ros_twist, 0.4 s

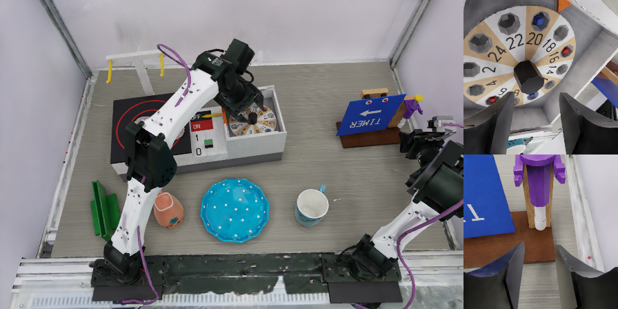R 369 -508 86, 99 0 -13, 0 -100 -1, 32. L 406 -35 167, 32 -28 -91, 58 -70 42, 48. Camera -193 7 938, 51 2 -86, -1 -100 -3

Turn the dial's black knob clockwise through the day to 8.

right_twist: {linear: {x: 0.000, y: 0.000, z: 0.000}, angular: {x: 0.00, y: 0.00, z: 0.00}}
right_gripper: {position: 0.032}
left_twist: {linear: {x: -0.001, y: 0.000, z: 0.004}, angular: {x: 0.00, y: 0.00, z: 0.00}}
left_gripper: {position: 0.049}
